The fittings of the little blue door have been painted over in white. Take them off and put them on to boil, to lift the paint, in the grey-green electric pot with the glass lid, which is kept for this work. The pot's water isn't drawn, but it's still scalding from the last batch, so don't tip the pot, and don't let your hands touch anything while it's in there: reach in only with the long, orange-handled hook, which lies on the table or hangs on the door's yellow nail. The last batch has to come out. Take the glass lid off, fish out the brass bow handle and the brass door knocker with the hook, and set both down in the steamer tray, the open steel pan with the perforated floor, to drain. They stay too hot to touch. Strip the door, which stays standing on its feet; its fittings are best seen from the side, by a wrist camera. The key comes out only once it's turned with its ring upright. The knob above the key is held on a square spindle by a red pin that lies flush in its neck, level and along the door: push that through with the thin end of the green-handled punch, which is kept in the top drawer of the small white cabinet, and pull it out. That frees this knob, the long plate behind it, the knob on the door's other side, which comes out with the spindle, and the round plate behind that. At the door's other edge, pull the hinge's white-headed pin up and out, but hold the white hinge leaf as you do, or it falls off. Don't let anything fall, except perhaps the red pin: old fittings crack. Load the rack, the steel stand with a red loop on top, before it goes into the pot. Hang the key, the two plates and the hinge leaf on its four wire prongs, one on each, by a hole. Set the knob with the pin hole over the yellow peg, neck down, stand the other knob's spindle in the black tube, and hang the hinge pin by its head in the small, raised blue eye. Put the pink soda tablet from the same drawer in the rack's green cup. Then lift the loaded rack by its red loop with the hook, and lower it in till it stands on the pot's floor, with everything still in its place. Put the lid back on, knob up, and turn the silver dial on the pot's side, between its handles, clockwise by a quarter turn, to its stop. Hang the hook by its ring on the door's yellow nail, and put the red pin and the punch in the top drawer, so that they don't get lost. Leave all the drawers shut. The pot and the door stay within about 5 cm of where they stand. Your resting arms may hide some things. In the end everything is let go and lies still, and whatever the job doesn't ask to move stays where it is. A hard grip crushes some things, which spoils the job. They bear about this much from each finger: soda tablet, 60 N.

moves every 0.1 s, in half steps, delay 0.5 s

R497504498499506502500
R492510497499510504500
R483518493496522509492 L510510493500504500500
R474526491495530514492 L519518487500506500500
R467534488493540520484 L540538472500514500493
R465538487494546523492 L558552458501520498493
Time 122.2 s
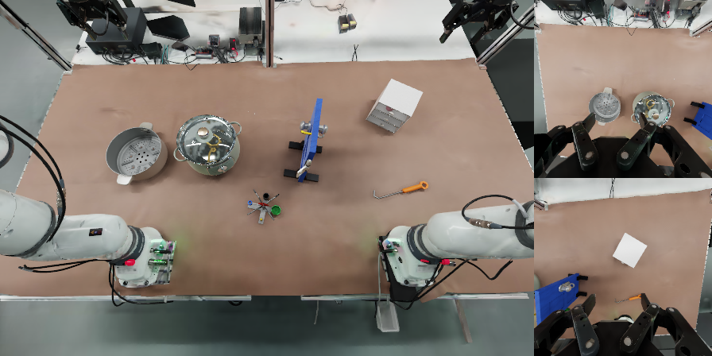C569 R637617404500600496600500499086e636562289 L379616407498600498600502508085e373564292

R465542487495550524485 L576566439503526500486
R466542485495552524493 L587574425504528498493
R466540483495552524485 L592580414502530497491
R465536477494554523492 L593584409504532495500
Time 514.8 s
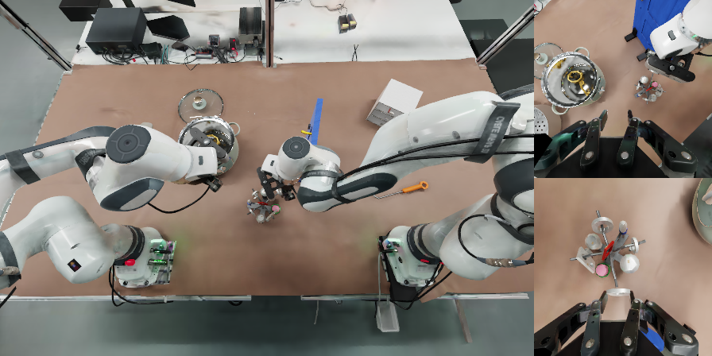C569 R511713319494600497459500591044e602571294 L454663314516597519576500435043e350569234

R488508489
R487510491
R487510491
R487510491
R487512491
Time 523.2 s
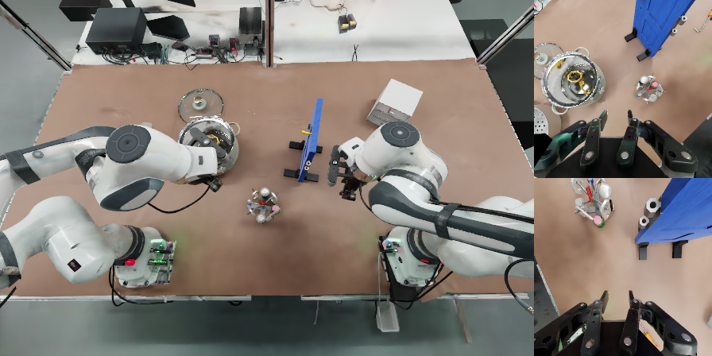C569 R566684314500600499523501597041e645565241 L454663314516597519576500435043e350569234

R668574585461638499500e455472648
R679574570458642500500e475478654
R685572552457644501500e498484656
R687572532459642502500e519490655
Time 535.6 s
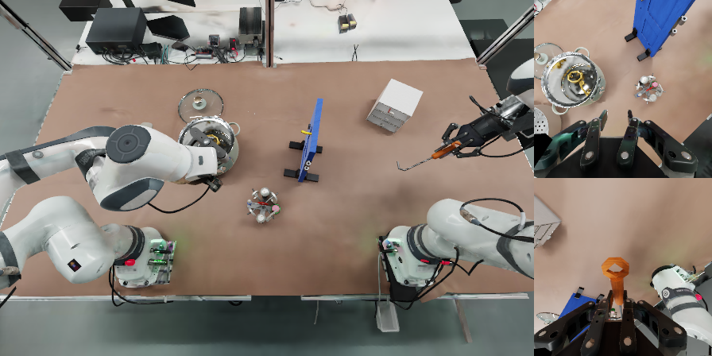C569 R650674342458588478546500411020e630560261 L454663314516597519576500435043e350569234

R400514504516364499490e526500494
R394512503513358499490e527500497
R388508501512354501490e530500499
R384506497509350501490e530500502
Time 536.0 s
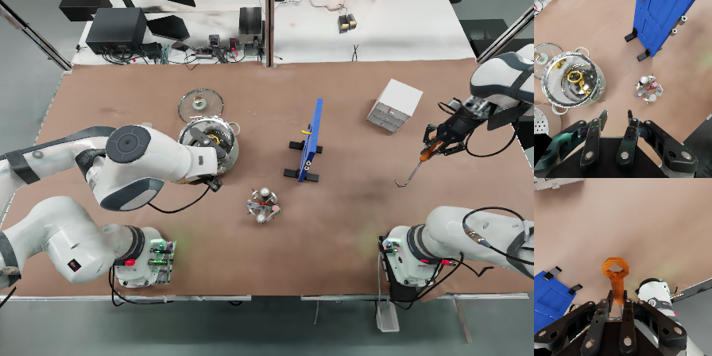C569 R638675341476591465583501444020e632560260 L454663314516597519576500435043e350569234

R377504492506348502490e531500505
R372502486502348501490e531500508
R366500480500348500490e529500511
R364498473500350497490e529500514
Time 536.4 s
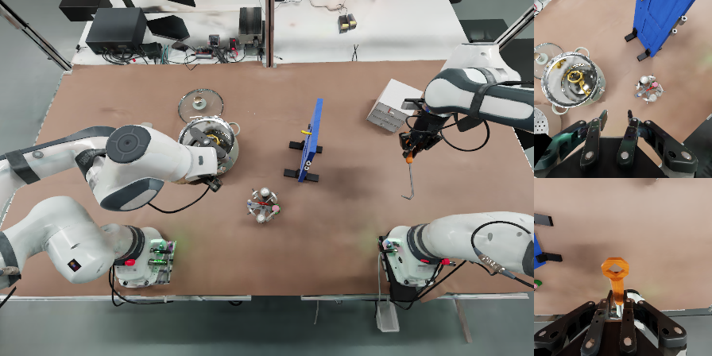C569 R623676341505593463599499511020e636560259 L454663314516597519576500435043e350569234

R363496465498354496490e528500516
R364494456497358493490e527500517
R368492447496364492490e526500519
R374492439497370490490e523500519
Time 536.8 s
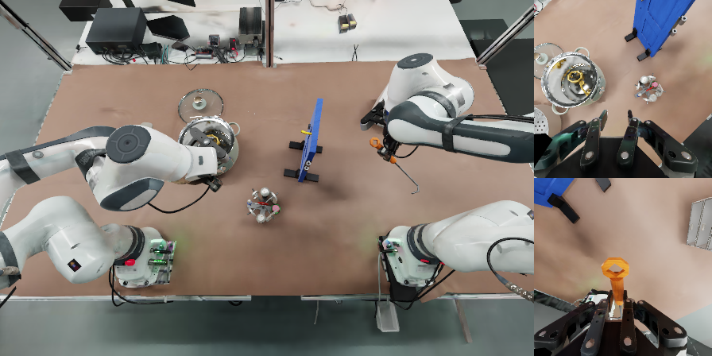C569 R605676339530593480564496577020e640560260 L454663314516597519576500435043e350569234

R382494434495380489490e520500520
R392494431495390489490e518500520
R405496434495402489490e515500521
R418498436497414490490e513500519
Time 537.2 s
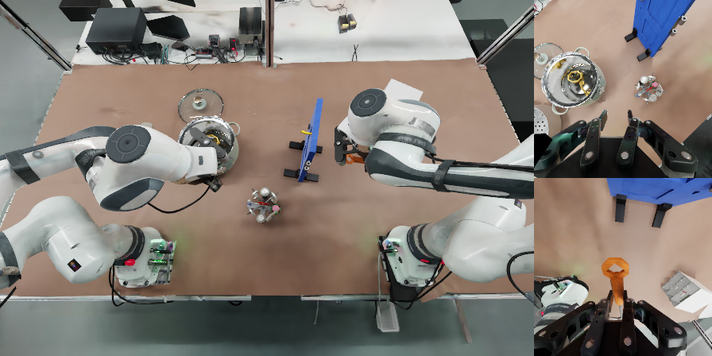C569 R585673333541591508495494600020e643560262 L454663314516597519576500435043e350569234

R432502444497426490490e510500517
R447504454497442493490e509500514
R465508467496458495490e507500510
R480512480494472498490e506500509
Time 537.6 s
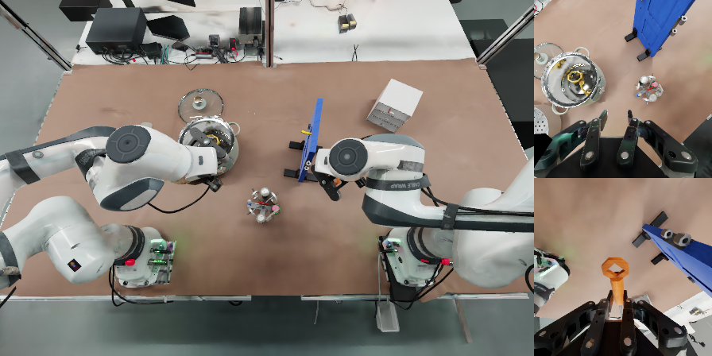C569 R567670324535588532440496580020e646560264 L454663314516597519576500435043e350569234

R488514489494480498490
R493514493493486500490
R493514493493488500490
R493514490494488501490
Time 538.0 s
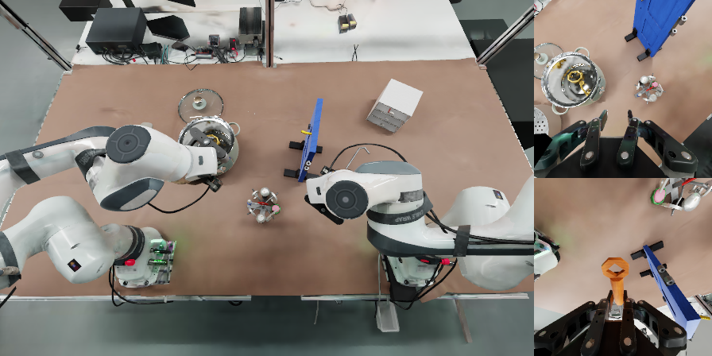C569 R558668316528586544418498557020e647560266 L454663314516597519576500435043e350569234

R493514490494488501490
R493514490494488501490
R493514490494488501490
R493514490494488501490
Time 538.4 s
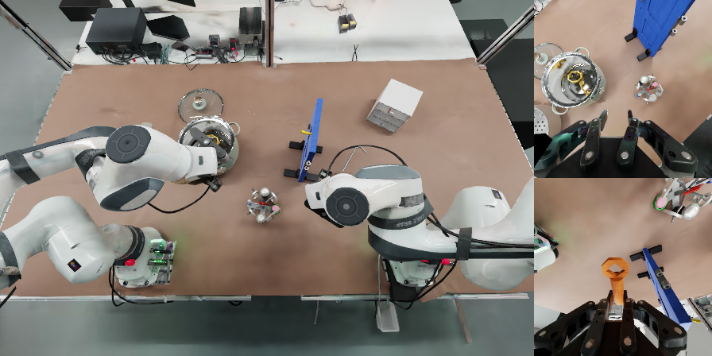C569 R557668316527585545415499552020e647560267 L454663314516597519576500435043e350569234

R493516490494488501490
R497514490496490499490
R500510493497494500490
R501506496
R501506496
R501506496
R501506496
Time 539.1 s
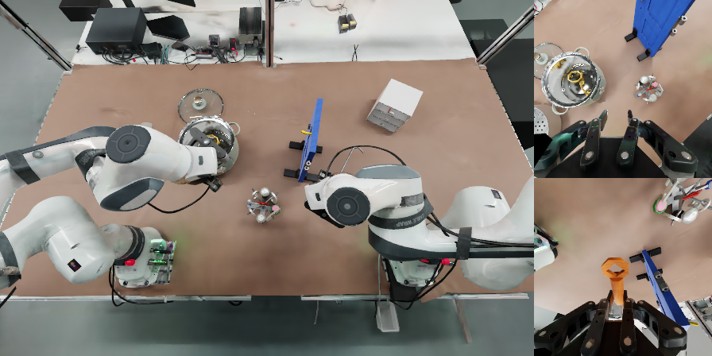C569 R556669315525586544413499550020e647560267 L454663314516597519576500435043e350569234

R500506497
R500506497
R500504497
R501504498
hold
R501504498
hold
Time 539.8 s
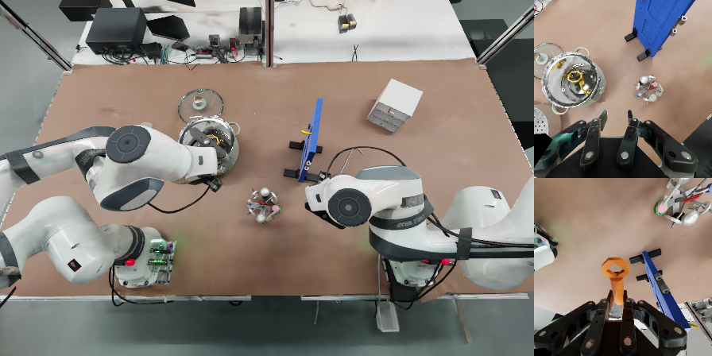C569 R556669315524586544413499549020e647560267 L454663314516597519576500435043e350569234

hold
hold
hold
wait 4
R500514500
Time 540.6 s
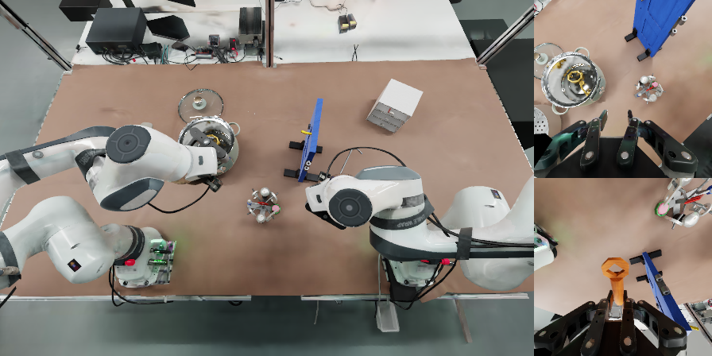C569 R556670314524587544412500548020e648560267 L454663314516597519576500435043e350569234

R500528500
R500558500
R500580500
R497574500
R496586502501506496490
R492594504501506496490
R490596507501508496490
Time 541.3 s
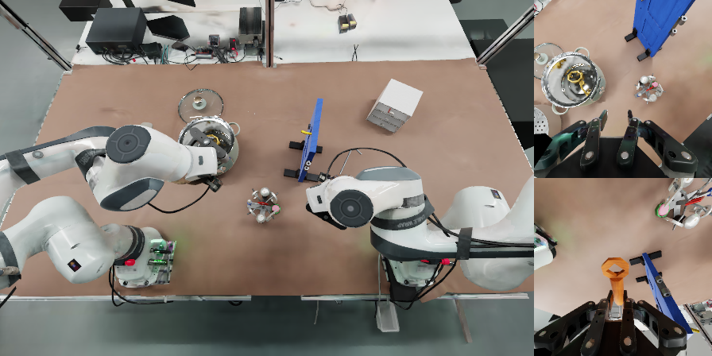C569 R556671314523587544412499547020e647560267 L454663314516597519576500435043e350569234

R491606509501508496490
R493610510501508496490
R494608508501508496490
R495610506501508496490
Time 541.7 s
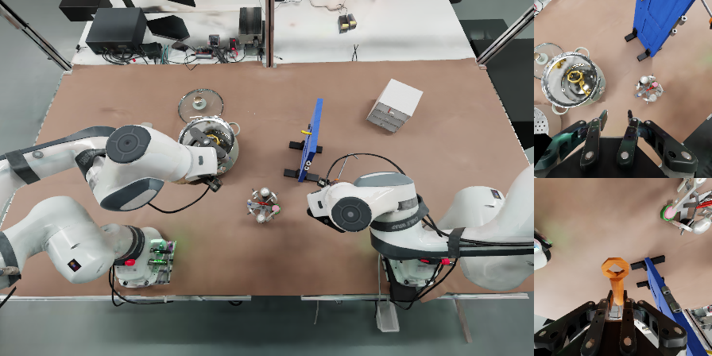C569 R557681313521587544411499545020e644560268 L454663314516597519576500435043e350569234

R495612506501508498490
R495606506501508498490
R498606506500508497490
R498604506500508497490
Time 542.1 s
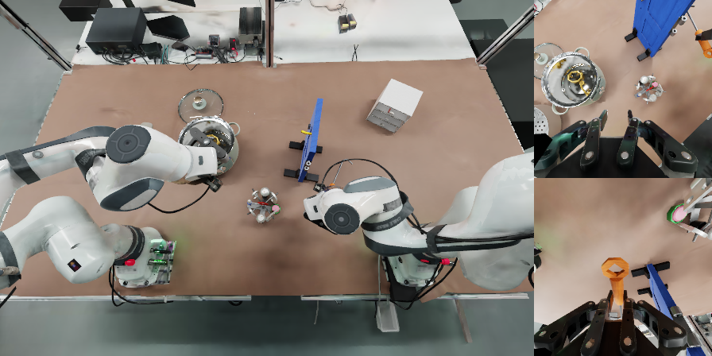C569 R556693313521587544411499545020e634560270 L454663314516597519576500435043e350569234

R495580506500508497490
R493576510500510497490
R490572510501508498490
R487562511501508498490
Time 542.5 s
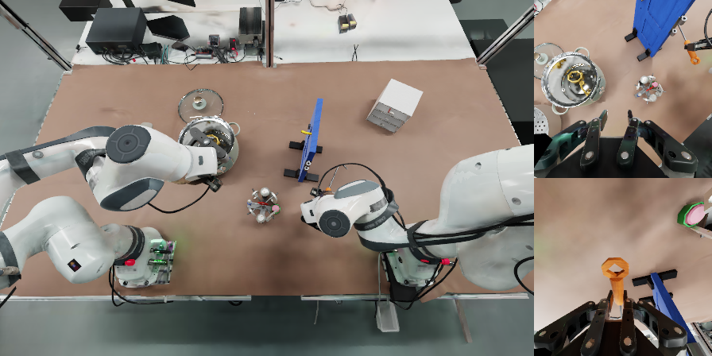C569 R556706313521587545410499544020e623561273 L454663314516597519576500435043e350569234

R491562509501508498490
R491558509501508498490
R491556509501508498490
R494550508501508498490
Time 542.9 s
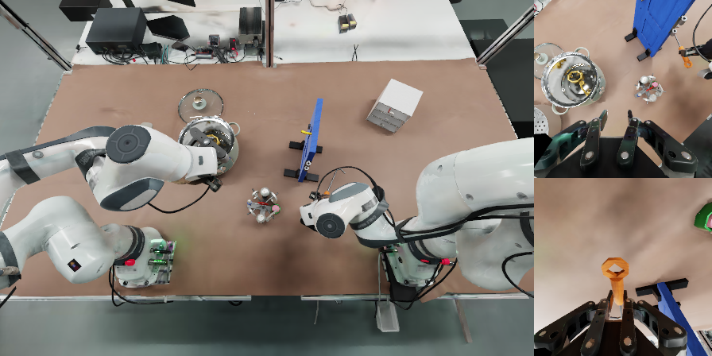C569 R557716313522587544411500545020e613563276 L454663314516597519576500435043e350569234

R494546508501508498490
R493544507501508498490
R493542507501508498490
R494544505500508500490
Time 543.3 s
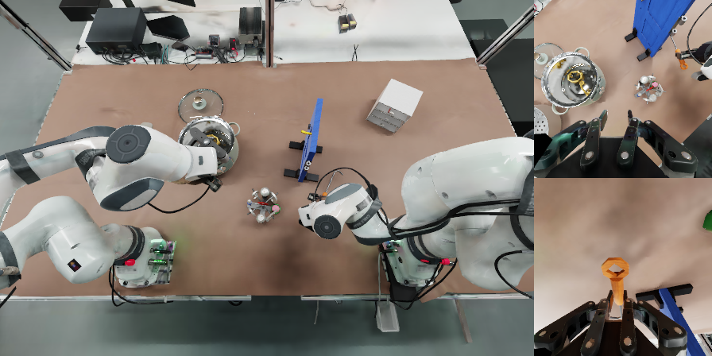C569 R557721313522587544411500545020e607565277 L454663314516597519576500435043e350569234

R495546506500508500490
R495542506501508498490
R495538506501508498490
R495532506501508498490
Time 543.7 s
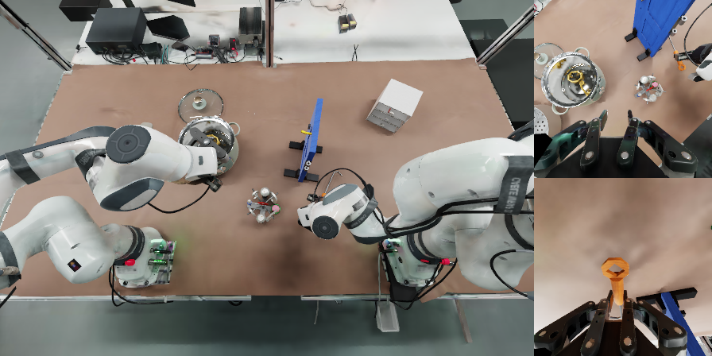C569 R557725314522587545411500545020e604567278 L454663314516597519576500435043e350569234

R495528506500508500490
R496526505500508500490
R496526505500508500490
R496526505501506498490
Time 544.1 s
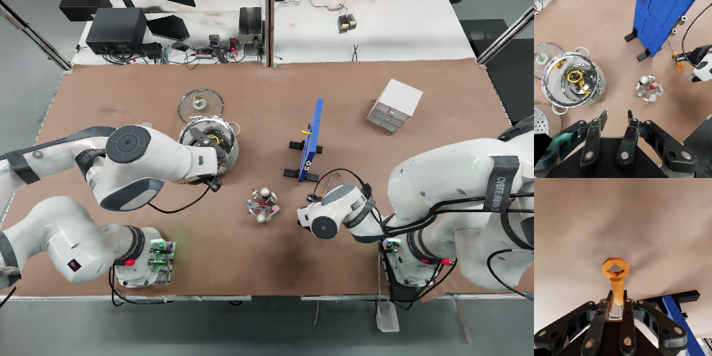C569 R556727314522587544411500545020e602568279 L454663314516597519576500435043e350569234

R496526505501506498490
R496526505501506498490
R498526503501508498490
R498526503501508498490
R498524503501506498490
R499522504
R500520503
R500518503
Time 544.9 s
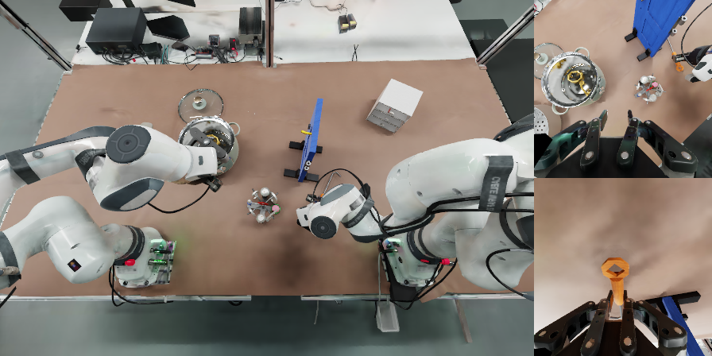C569 R556727314522587544411500545020e601568279 L454663314516597519576500435043e350569234

R500518503
R500518503
R500518503
R500518503
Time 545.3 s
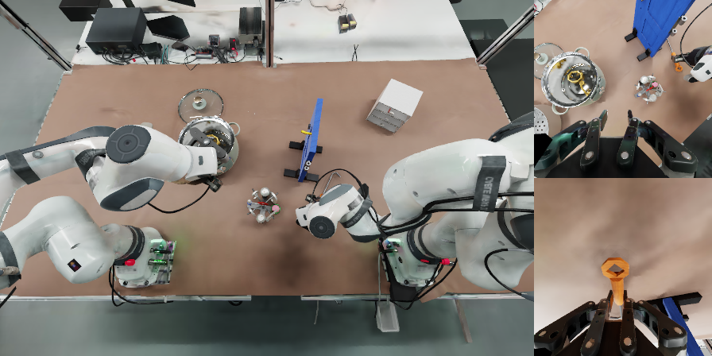C569 R556728314523587544411500546020e599569279 L454663314516597519576500435043e350569234

R500516503
R499514502
R498508499
hold
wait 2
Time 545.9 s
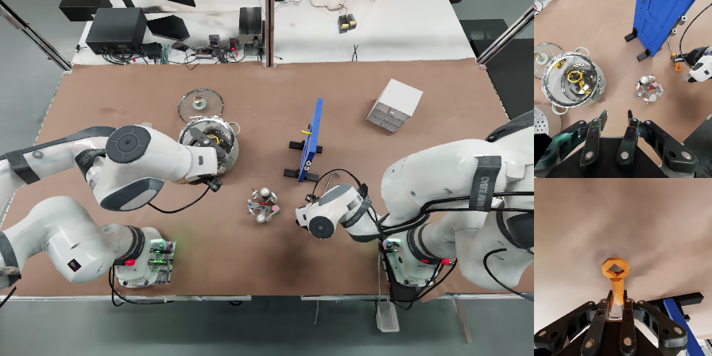C569 R556729314523587544412500547020e598569280 L454663314516597519576500435043e350569234

hold
R500498497499500502521
R500498497499500502521
R500498500500500500521
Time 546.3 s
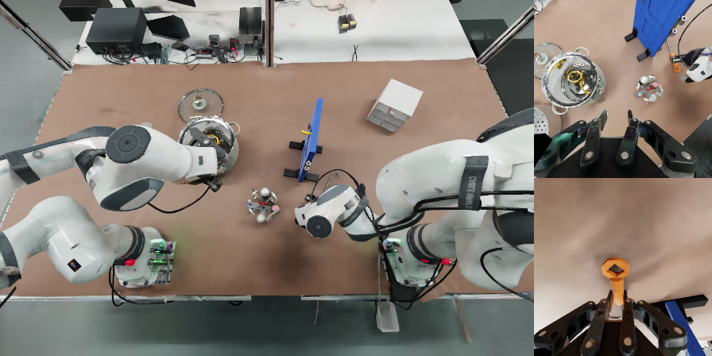C569 R556731315524586544412500548020e596571280 L454663314516597519576500435043e350569234

R500498500500500500511
hold
hold
hold
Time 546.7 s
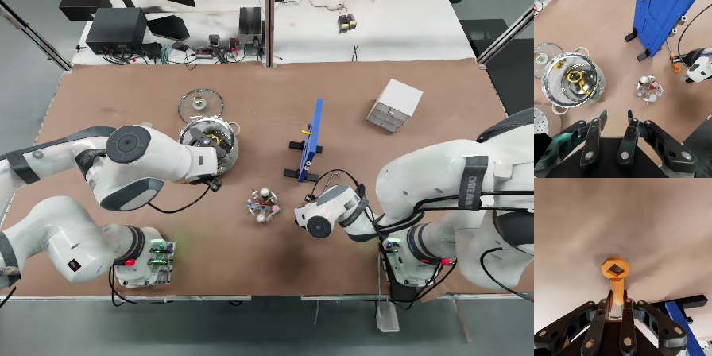C569 R556731314524586544412500548024e596571280 L454663314516597519576500435043e350569234

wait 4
R501482498
R501466498
R503436500
R504408501
R513382499492502504500
